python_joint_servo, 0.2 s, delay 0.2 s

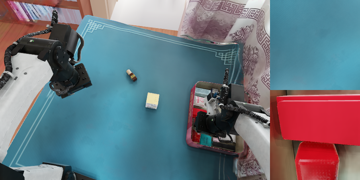R joints 6 103 62 -46 -13 2, 313 -160 32, 4 23 -97, 8 -97 -23, 27. L joints 9 86 73 -69 0 -35, 285 273 154, 14 2 -99, 68 -73 8, 50. Camera 94 18 699, 40 13 -91, 30 -95 0
right.servo_j([0.099, 1.796, 1.086, -0.803, -0.228, 0.029])
right.gripper.move(0.027)
left.servo_j([0.150, 1.501, 1.282, -1.210, 0.001, -0.605])
left.gripper.move(0.050)

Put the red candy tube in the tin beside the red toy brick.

right.servo_j([0.100, 1.799, 1.077, -0.792, -0.227, 0.027])
right.gripper.move(0.021)
